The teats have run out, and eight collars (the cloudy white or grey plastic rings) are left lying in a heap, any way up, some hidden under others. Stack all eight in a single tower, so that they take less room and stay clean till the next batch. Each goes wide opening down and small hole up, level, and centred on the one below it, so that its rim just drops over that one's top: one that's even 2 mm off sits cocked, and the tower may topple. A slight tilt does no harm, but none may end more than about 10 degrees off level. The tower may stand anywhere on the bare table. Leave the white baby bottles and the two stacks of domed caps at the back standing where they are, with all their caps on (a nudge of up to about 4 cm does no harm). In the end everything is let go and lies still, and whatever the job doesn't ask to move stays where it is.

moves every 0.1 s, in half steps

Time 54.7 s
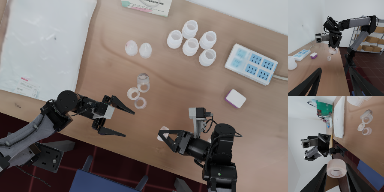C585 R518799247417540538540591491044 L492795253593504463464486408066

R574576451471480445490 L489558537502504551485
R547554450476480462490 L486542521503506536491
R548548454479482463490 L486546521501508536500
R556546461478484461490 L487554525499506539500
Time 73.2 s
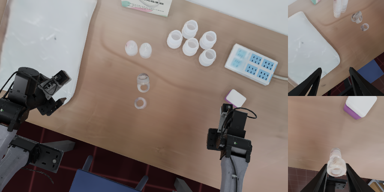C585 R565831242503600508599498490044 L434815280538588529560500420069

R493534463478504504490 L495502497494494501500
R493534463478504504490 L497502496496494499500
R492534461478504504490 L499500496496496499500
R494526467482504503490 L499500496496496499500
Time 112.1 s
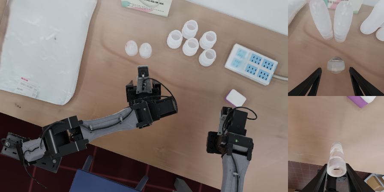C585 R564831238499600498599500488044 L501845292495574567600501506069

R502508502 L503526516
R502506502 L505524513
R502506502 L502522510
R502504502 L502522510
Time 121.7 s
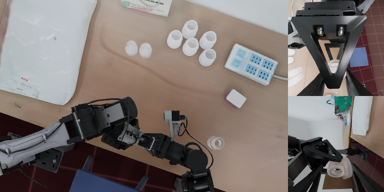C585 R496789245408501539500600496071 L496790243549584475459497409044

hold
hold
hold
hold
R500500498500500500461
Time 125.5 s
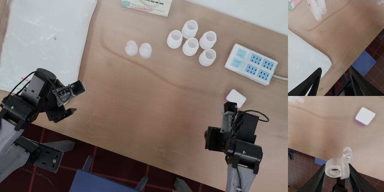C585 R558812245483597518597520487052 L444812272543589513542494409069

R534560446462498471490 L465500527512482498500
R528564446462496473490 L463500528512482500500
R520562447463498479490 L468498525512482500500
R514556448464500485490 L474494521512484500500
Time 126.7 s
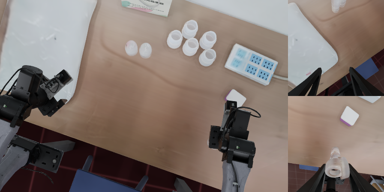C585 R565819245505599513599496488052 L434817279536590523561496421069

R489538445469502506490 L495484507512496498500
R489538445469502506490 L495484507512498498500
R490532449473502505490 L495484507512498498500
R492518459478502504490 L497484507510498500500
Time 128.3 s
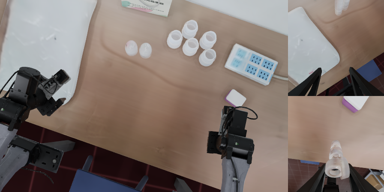C585 R564823238503600500599497488052 L433815280536589528563499422069

R500474502
R494466509504492497490
R488460521507484495490
R472466532510470490490
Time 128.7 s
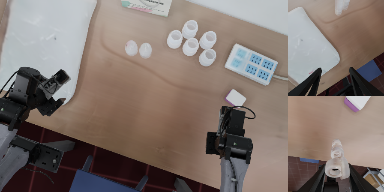C585 R562821238504600499600496491052 L433815280536589528563499422069

R463476538511460486490
R452490544513454481490
R450498555515452481490
R447510565517450480490
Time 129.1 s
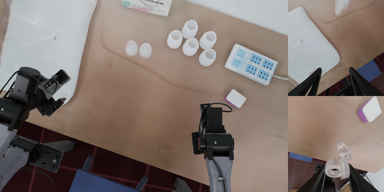C585 R553821241511599501598489514052 L433815280536589528562499422069

R445518572519450480490
R442524577519450480490
R437526575521450480490
R459518563518466486490
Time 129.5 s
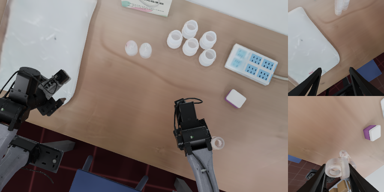C585 R542825247519598508590480538052 L433815280536589528562499422069

R459522563518466486490
R456526566518462486490
R460524559516466489490
R452534558516462489490
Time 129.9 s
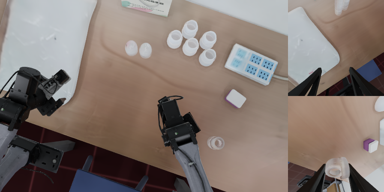C585 R536830252523596514581473552052 L433815280536589528562499422069

R453538562518462488490
R460534557516466489490
R456540557516464489490
R460538559518464490490
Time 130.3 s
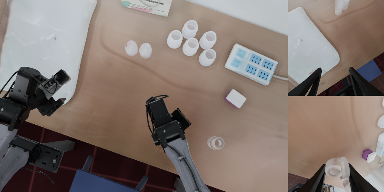C585 R530837256526595520570468564052 L433815280536589528562499422069

R464536554518466490490
R467534549517470493490
R473530548517474495490
R476526545516478497490
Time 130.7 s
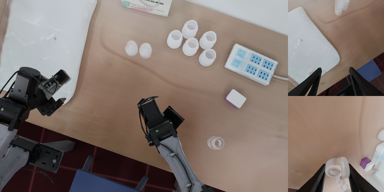C585 R527843259527593525561464571052 L433815280536589528562499422069

R481518540514482497490
R485514536514488499490
R488512533512490500490
R489516529510492500490
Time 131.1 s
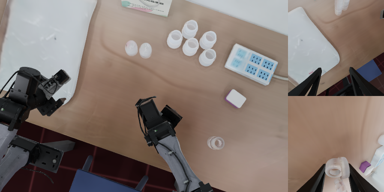C585 R525846260527592528556462573052 L433815280536589528562499422069

R491516528510494500490
R491514526511494502490
R491512526511496502490
R491508526511496502490
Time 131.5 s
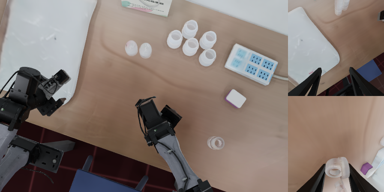C585 R525849260527592528556462573052 L433815280536589528562499422069

R491506526511496502490
R490504524510496500490
R492502524508496500490
R492500524508496500490
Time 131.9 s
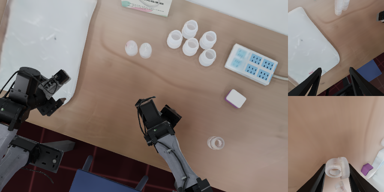C585 R525850261527592528556461573052 L433815280536589528562499422069

R492498524509496502490
R490496524509496502490
R492496522508496500490
R495498515506496501490
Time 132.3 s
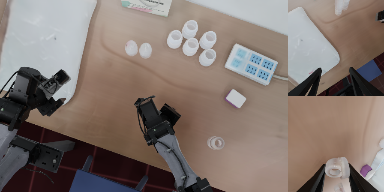C585 R525850262526592530555460573052 L433815280536589528562499422069

R496496511
R497496507
hold
hold
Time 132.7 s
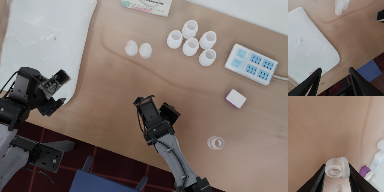C585 R524850264525591532554459573052 L433815280536589528562499422069

hold
R502498498500502500514
R502498500500502500508
R502500498500502500505
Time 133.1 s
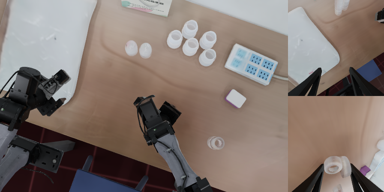C585 R524850264526591533554459573060 L433815280536589528562499422069

R500500498
R500498500
R500500498
R500500498
R499494496
R497488494
R494478491500500500507
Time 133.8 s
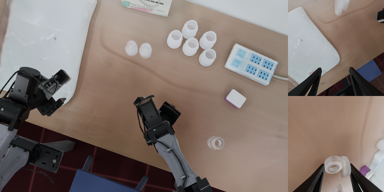C585 R524850264526591533554458573059 L433815280536589528562499422069

R491466487500500500507
R489452484503508504500
R487440484507518507500
R486434489515532513500
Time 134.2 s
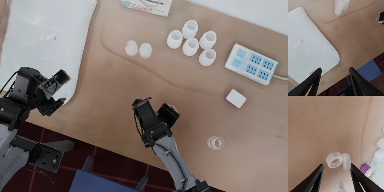C585 R522847261526591532556459572065 L433815280536589528562499422069

R488438488518542517500
R494452489518550519500
R498464490518554521500
R499470494520556521500
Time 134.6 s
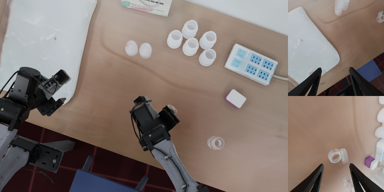C585 R521844260526591533571459557065 L433815280536589528562499422069

R497472496523556522500
R497474496523556522500
R499476496523556522500
R499478494523556522500
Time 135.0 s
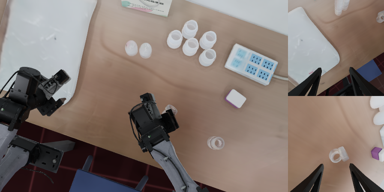C585 R521843260527590534586462533065 L433815280536589528562499422069

R499482494523556522500
R498484492523556522500
R500486492522556520500
R502486491520558521500
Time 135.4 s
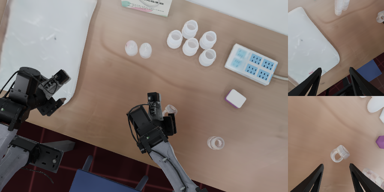C585 R520842260527589535595470503065 L433815280536589528562499422069

R504488489520558521500
R504488491520558521500
R504490491522556520500
R504490491520556521500
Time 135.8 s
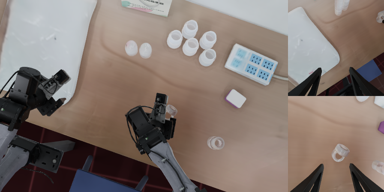C585 R519842259528589536595480476065 L433815280536589528562499422069

R504492489520556519500
R506492491520556519500
R504492491520556519500
R506492491517550515500
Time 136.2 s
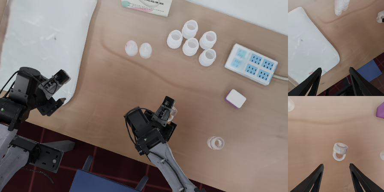C585 R519842259529588537588491454065 L433815280536589528562499422069

R506494491515542513500
R508494490509528506500
R508494490505518503500
R509494492502510500500
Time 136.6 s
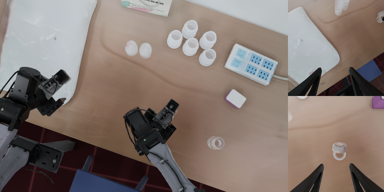C585 R519842259529588537579499439065 L433815280536589528562499422069

R508494490
R508494490
R508494490
R508496490
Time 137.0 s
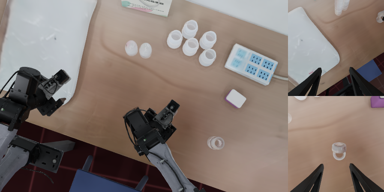C585 R519842259530588537578500438065 L433815280536589528562499422069

R507496493
R505496493
R503496495
R502496498
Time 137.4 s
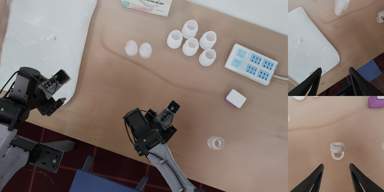C585 R519842258531588537578498438065 L433815280536589528562499422069

hold
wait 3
R505512503493500505500
R510522508488498511500
R512534512481498516500
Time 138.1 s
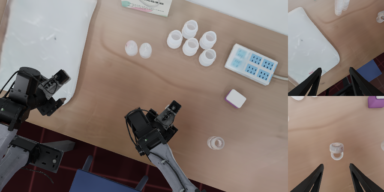C585 R520841258531588536578498437065 L433815280536589528562499422069

R511544512478496521500
R498542511479494518500
R490546510479492518500
R486546513481492518500
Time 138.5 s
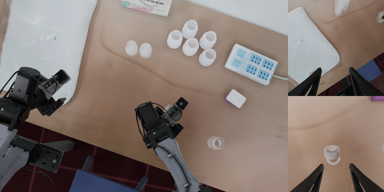C585 R524845258526593527577497436065 L433815280536589528562499422069

R487540517483492520500
R488530521487494517500
R484526523491492516500
R483526526493492516500
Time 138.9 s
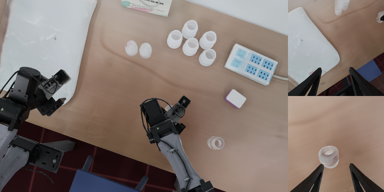C585 R525849258522595521577496436065 L433815280536589528562499422069

R483526528493494516500
R483524530497496515500
R483526530496496513500
R483524526498496511500
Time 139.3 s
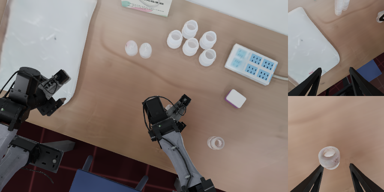C585 R525850258519596518578496437065 L433815280536589528562499422069

R484522523498496509500
R484518523500496508500
R484514523500496510500
R485512525502496510500
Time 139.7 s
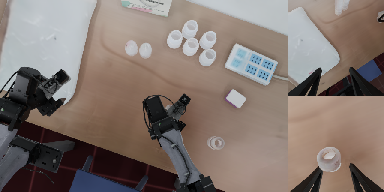C585 R525852259519597516578495438065 L433815280536589528562499422069

R486510523502496508500
R487502519503498507500
R490498512
R495498505
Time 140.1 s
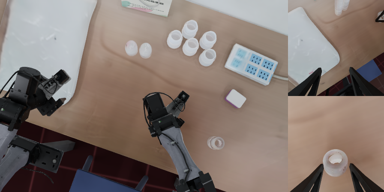C585 R523853261515597518579499438065 L433815280536589528562499422069

R500500502
hold
hold
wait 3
R502502500500500498490
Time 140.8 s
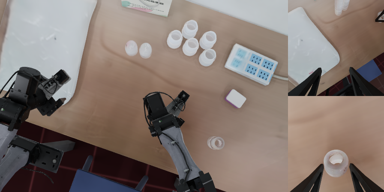C585 R523853261515597518579499438063 L433815280536589528562499422069

R502504502500500498490
R502504502500500498472
R502500502500500498477
R502498502502500500488
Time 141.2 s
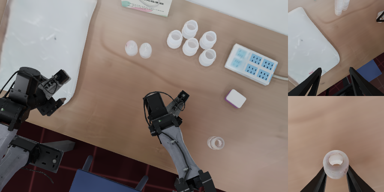C585 R523853261515597517579499438044 L433815280536589528562499422069

R502498502502500500490
R502500500500500500490
R502500500500500500490
R496498491
R489496484
R480496469
R471496457
R465492446
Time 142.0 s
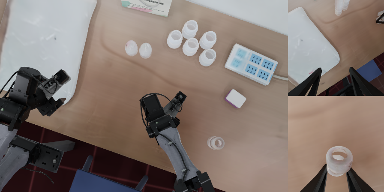C585 R520853260515597518580499440044 L433815280536589528562499422069

R468488441
R481474453
R495462464500506498490
R515434464499502496490
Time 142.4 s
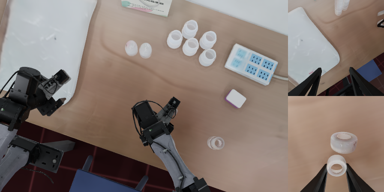C585 R516851256513597519580501440044 L433815280536589528562499422069

R529408460497496496490
R552382455499486496490
R574372453499476496490
R590398448495472495490
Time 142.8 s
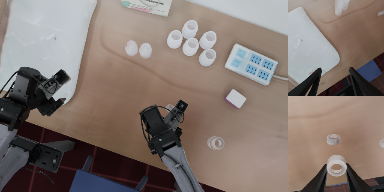C585 R523835253512596524583503445044 L433815280536589528562499422069

R591426446491468494490
R575454447489468496490
R573470445487466496490
R574480443487464498490
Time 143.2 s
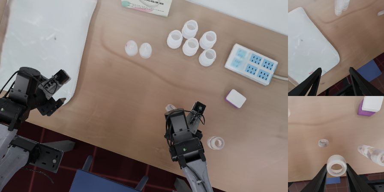C585 R537825250511596526589502454044 L433815280536589528562499422069

R572486441487466498490
R570490442488464500490
R566494442488462500490
R557498446488464502490
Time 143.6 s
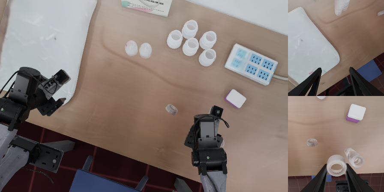C585 R552822245511596525593499463044 L433815280536589528562499422069

R545502450490464502490
R532504457491464504490
R525506461493468503490
R515506464493472505490
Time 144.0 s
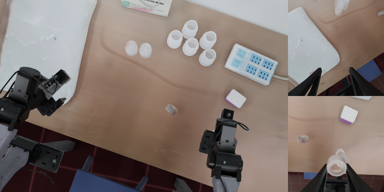C585 R561821242509597524597497474044 L433815280536589528562499422069

R506506468495476505490
R500508469495478507490
R498508470495482507490
R499510472495484507490
